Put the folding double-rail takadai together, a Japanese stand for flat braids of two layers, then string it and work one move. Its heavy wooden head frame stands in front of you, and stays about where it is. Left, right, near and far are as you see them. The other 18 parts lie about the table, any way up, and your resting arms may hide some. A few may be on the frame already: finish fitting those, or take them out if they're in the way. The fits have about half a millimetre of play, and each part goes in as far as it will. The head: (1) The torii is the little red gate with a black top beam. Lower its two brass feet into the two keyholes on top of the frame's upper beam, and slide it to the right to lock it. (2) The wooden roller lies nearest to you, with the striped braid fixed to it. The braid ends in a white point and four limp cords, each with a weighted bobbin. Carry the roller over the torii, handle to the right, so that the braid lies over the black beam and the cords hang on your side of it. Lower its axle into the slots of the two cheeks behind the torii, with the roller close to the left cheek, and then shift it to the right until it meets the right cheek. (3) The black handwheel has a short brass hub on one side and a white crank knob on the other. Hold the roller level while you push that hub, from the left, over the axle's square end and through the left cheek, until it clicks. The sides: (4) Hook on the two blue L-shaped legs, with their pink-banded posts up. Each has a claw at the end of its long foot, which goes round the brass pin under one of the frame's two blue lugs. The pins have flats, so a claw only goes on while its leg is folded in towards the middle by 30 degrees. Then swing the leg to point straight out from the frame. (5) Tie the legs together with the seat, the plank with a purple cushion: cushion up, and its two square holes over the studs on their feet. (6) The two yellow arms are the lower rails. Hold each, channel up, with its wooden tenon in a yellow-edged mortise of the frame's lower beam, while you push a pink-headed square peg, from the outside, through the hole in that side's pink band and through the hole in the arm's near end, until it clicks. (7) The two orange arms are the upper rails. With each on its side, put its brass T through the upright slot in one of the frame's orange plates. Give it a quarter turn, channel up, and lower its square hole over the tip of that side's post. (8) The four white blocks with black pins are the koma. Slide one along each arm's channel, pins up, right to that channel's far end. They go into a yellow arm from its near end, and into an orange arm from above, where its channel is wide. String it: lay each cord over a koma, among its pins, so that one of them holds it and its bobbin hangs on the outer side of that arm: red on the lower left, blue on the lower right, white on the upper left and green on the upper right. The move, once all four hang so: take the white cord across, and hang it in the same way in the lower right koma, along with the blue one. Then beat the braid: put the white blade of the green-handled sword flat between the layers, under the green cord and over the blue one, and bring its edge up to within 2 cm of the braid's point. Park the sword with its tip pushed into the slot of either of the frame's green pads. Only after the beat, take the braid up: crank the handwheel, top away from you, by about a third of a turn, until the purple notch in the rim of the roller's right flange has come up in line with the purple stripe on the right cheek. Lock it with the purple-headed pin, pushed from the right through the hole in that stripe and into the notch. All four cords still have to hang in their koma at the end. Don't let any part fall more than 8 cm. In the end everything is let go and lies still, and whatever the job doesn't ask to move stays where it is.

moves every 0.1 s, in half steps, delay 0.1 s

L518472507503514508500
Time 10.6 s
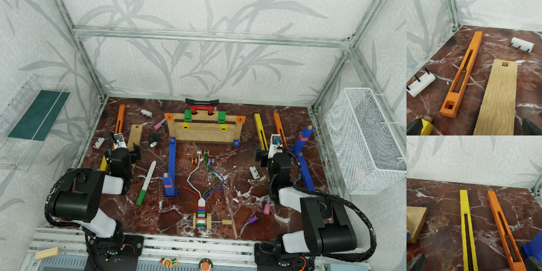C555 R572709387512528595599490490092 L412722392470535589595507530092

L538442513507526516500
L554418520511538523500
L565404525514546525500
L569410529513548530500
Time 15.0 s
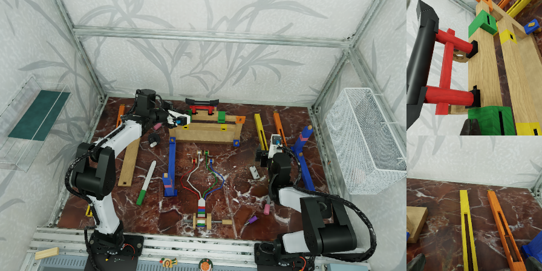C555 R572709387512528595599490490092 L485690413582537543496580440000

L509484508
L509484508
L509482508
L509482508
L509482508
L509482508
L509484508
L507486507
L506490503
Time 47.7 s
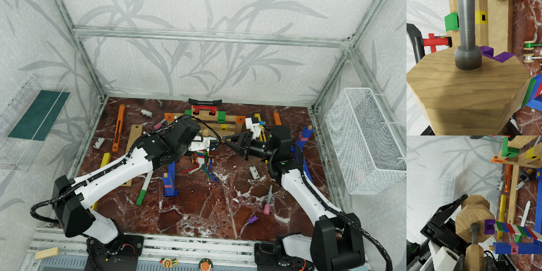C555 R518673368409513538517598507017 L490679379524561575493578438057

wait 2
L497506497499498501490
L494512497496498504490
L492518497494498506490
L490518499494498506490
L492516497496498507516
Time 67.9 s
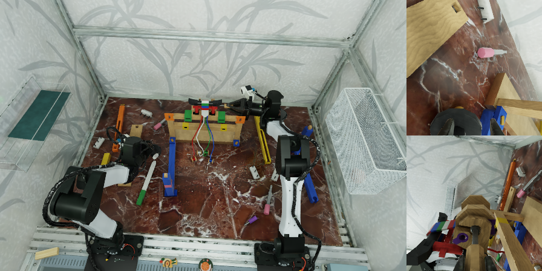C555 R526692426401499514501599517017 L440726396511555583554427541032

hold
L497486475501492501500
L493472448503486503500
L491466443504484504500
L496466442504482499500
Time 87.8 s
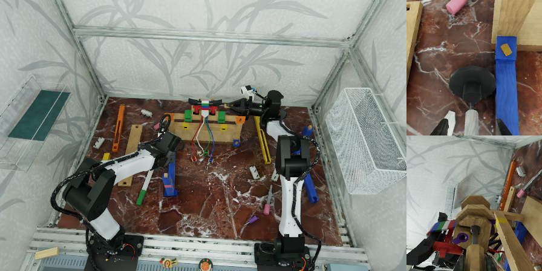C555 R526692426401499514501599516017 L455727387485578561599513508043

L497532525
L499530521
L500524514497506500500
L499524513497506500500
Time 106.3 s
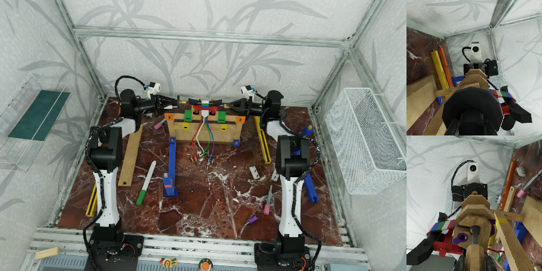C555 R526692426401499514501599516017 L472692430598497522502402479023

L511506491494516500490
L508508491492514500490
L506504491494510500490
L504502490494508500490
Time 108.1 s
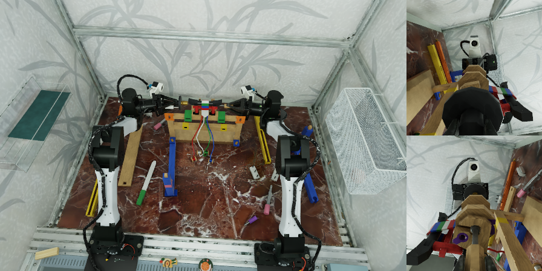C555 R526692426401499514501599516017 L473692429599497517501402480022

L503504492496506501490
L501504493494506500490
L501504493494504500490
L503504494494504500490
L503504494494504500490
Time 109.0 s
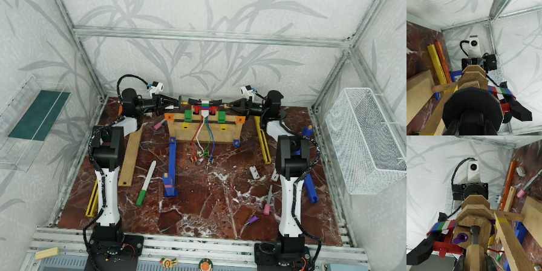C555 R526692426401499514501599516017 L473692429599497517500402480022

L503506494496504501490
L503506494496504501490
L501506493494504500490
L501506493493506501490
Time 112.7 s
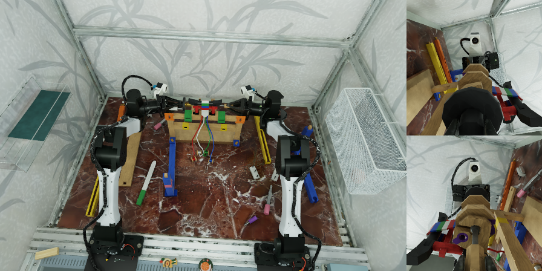C555 R526692426401499514501599516017 L475693429599498517501402480022

L487494493
L506494489
L513492490
L517494489
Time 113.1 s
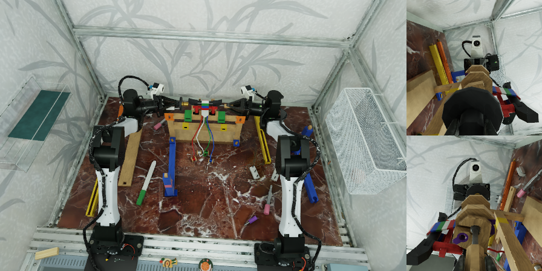C555 R526692426401499514501599516017 L475694429599498517501402480022

L516492490
L511494491
L510494493
L514494491
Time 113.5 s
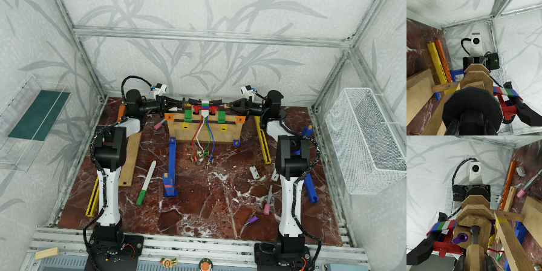C555 R526692426401499514501599516017 L477694428599498516501402480022

L518494490494502500490
L520494491489502500490
L521494490483502500490
L523494489479502502490
L523494489473502502490
L527494493483502500490
L531494494493500499490
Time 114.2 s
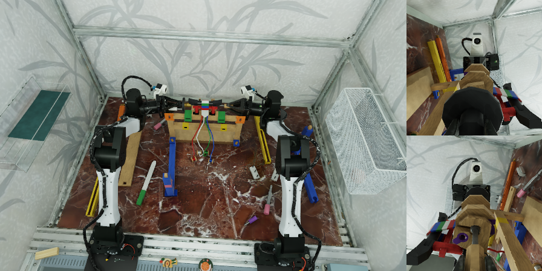C555 R526692426401499514501599516017 L477694428599499516501401486022

L531494494
L530494496
L530494496
L530494496
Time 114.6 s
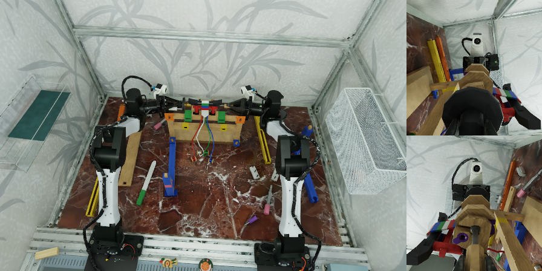C555 R526692426401499514501599516017 L477693428599499516501401486022

L530494496
L530494496
L530494496
L530494496
L521494496499500499490
L510494496
L501494496501500499490
L493494496503500500490
L483496497
L473496499504500499490
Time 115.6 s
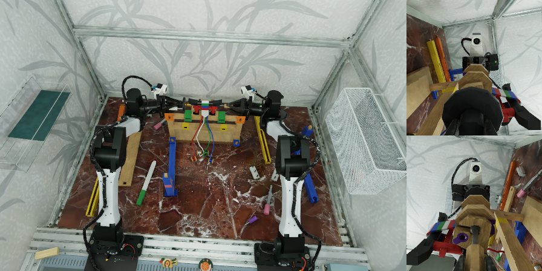C555 R526692426401499514501599516017 L477693428599499516501401485022

L466496497506500500490
L460496497507500499490
L469500497
L486502494
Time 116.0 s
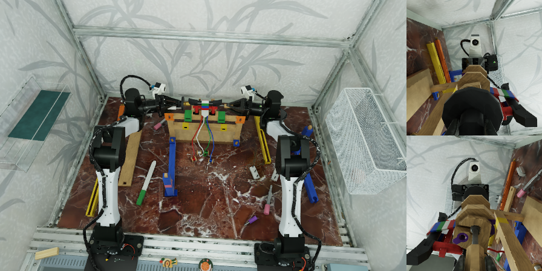C555 R526692426401499514501599516017 L474692429598497518501402481022

L503506492
L511508491
L514508491
L516508490
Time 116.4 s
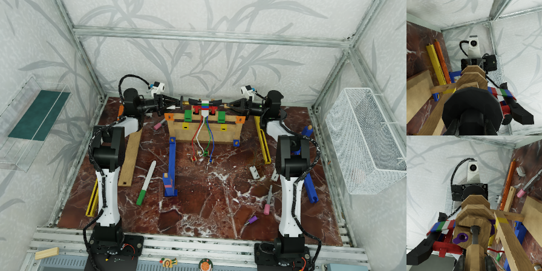C555 R526692426401499514501599516017 L476691428599497517500402480022

L513510493
L511508494497502500490
L517508491
L521508490500504500490
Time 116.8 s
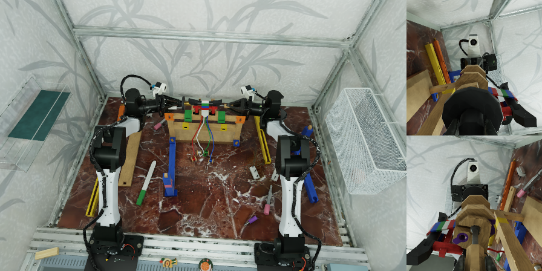C555 R526692426401499514501599516017 L477691428599497517500402480022

L523508491506504500490
L524508490511504500490
L524508490517504500490
L525508489520504500490
L530508493510502499490
L534508494500502500490
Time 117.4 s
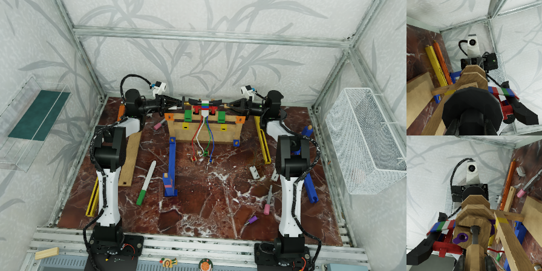C555 R526692426401499514501599516017 L477691428599496517501403475022

L533508496
L533508496
L532508493
L532508493
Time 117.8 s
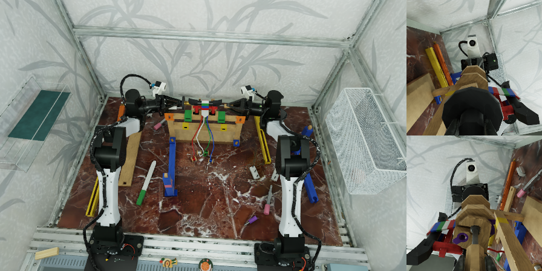C555 R526692426401499514501599516017 L477691429598496517501403474022

L532508493
L532508493
L532508493
L532508493
L523508494493502499490
L514508494492502500490
L503508494489502500490
L494508494489502500490
L486510494486504500490
L477510494486504500490
L469510494484504501490
L465508496484504501490
L473508496486502500490
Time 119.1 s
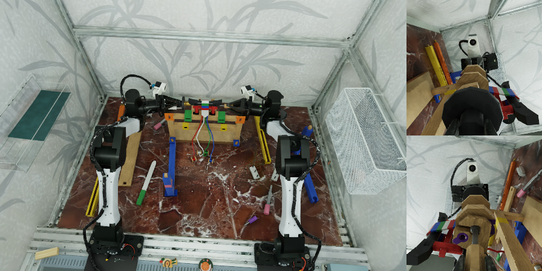C555 R526692426401499514501599516017 L476692428599497516501403477022

L487504496489502500490
L503502494492502500490
L511502494494502500490
L514500494494502500490
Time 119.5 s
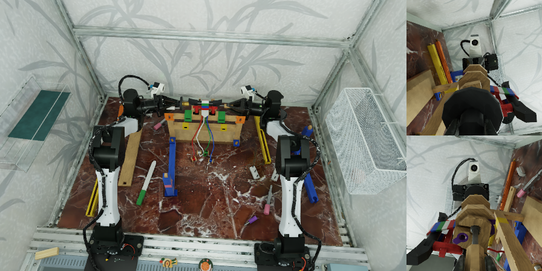C555 R526692426401499514501599516017 L475693429599497517501402480022

L516500493
L514500494
L510498496
L510500493494502500490
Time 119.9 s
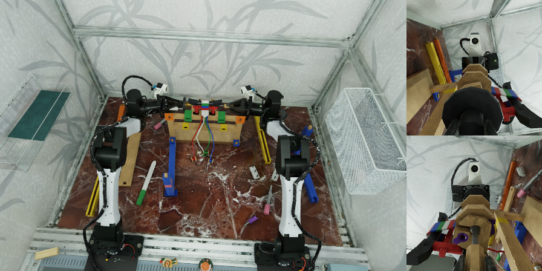C555 R526692426401499514501599516017 L478693428599497516501402480022

L513500493492504500490
L513500493484504501490
L513500493479504502490
L514500491473504502490
L514500491470504502490
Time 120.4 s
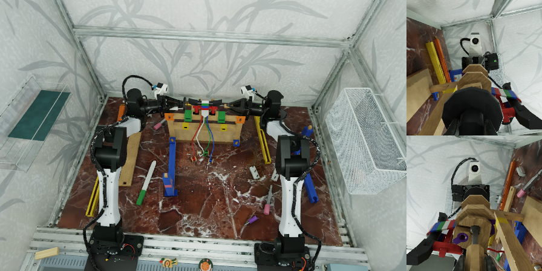C555 R526692426401499514501599516017 L478693428599498516501401483022

L514500491467504502490
L516500490467504502490
L516500490466502500490
L516502490465502502490
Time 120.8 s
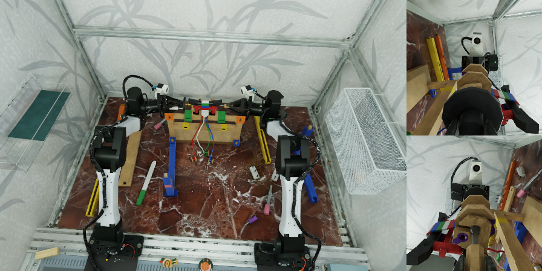C555 R526692426401499514501599516017 L478693428599500516501400490022

L520500494480502500490
L524500496496500499490
L524500496
L523500497
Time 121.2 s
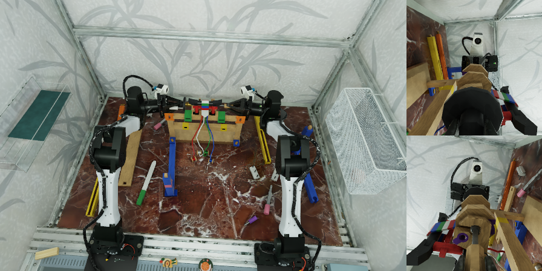C555 R526692426401499514501599516017 L478693428599500516501400493022

L524500496
L523500497
L524500496
L524500496
L524500496
L523500497
L513500496503500500490
L503500497506500500490
L494500497508500500490
L486500497510500499490
L477500497513500499490
L469500497516500499490
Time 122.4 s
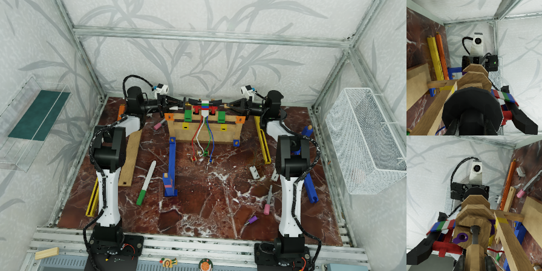C555 R526692425401499514501598517017 L478693428599500516501400491022

L463500497516500499490
L455500500516500499490
L470504499513500499490
L487510496
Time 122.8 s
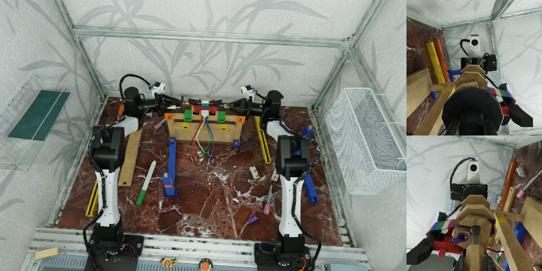C555 R526692425401499514501598517017 L474690429598498518501402482022

L506514491
L511518494
L516520493494504500490
L517518491494504500490
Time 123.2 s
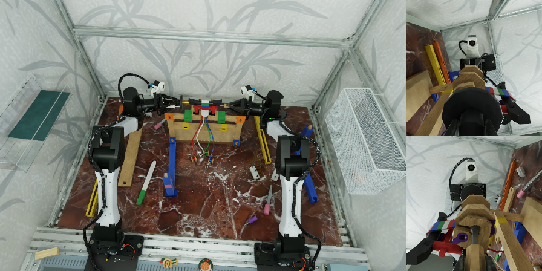C555 R526692425401499514501598517017 L476690428599497516501402480022

L513520496
L513518496
L517518494497502500490
L520518494500502500490
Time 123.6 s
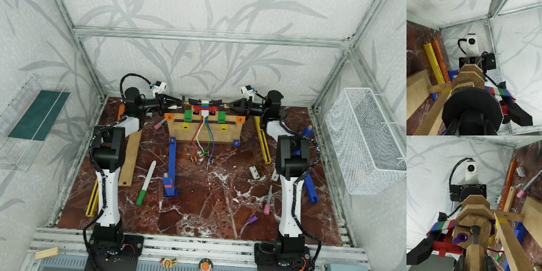C555 R526692426401499514501599517017 L477690428599497516501402480022

L520518494506502500490
L521518493511502500490
L521518493517502500490
L523518491518504499490
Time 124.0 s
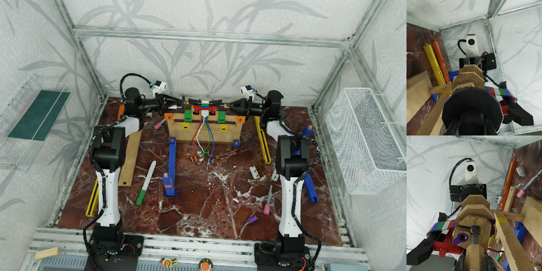C555 R526692426401499514501599516017 L477690428599497516501403475022

L523518491518504499490
L523518491520504500490
L524518490520504500490
L525516489520504500490
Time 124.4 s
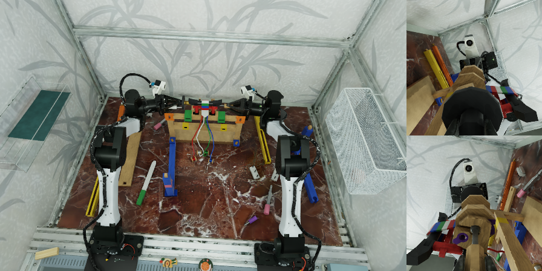C555 R526692426401499514501599516017 L477690428599495516501406466022

L530516493501502499490
L533516496483502500490
L533516496480502500490
L533516496480502500490
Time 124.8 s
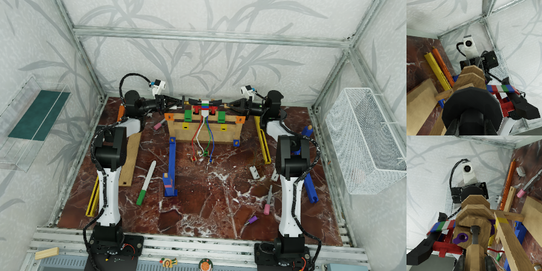C555 R526692426401499514501599516017 L477691429598494517501407464022

L532512493486504500490
L532510490489504500490
L531510489490504499490
L531508489490506499490
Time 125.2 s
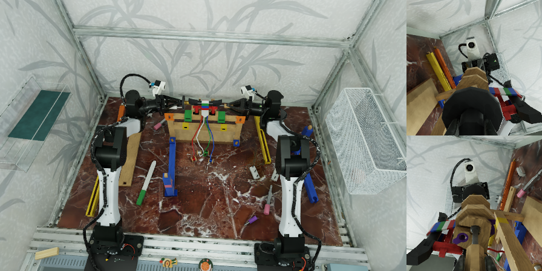C555 R526692426401499514501599516017 L477691429598495518501406466022

L531508489490506499490
L531508489492506500490
L524506490494504500490
L516506493
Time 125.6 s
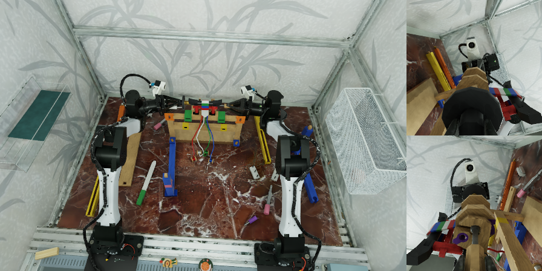C555 R526692426401499514501599516017 L477691429598495518501406467022

L508504494497502500490
L501502496
L501502496
L496502496
L490502499494502500490
L490502499
L490502496489502500490
L491504494486504500490
L490506493480504500490
L490506490477504500490
L490506490476504502490
L491504489475506500490
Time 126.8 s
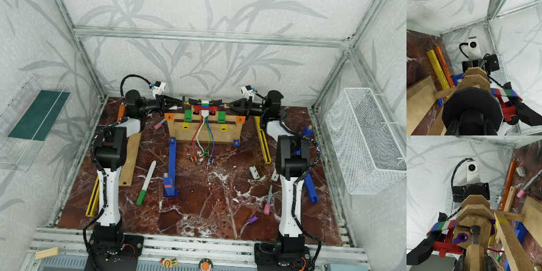C555 R526692426401499514501599516017 L477693429598496518501404474022

L490500487480506500490
L490496487486504500490
L491494489492504500490
L491492489492504500490
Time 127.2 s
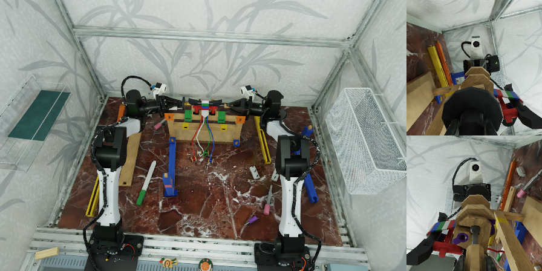C555 R526692426401499514501599516017 L477694429598497518501402479022

L491490489494504500490
L490492490494504500490
L490490490494504500490
L491490489
L491490489
L491490489
L490490490
L490490490
L494490489
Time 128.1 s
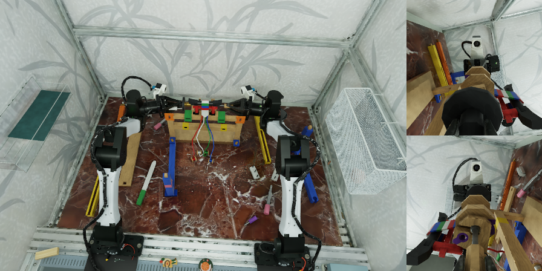C555 R526692426401499514501599516017 L477694429598497518501402481022

L494490489
L494490489
L494490489
L494490489
L494490489
L494490489
L494488492
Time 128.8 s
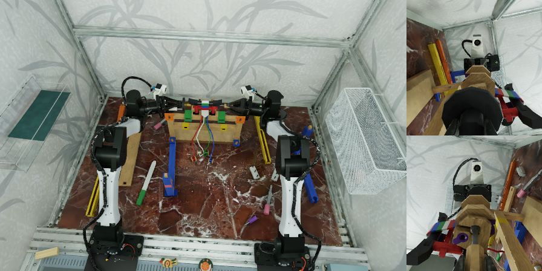C555 R526692426401499514501599516017 L477695428599498516500401483022

L494484494
L494484497
L494488500
L496490501
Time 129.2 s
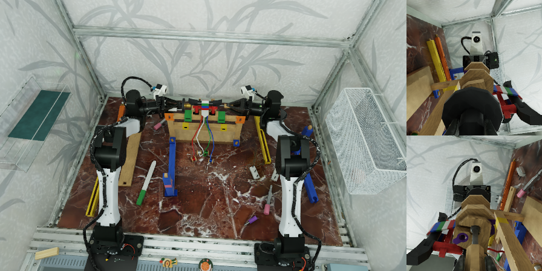C555 R526692426401499514501599516017 L476694428599498515500401483022

L494492503
L494492503
L494492503
L494492503
L494492503
L494492503
L496492501
L499494501
hold
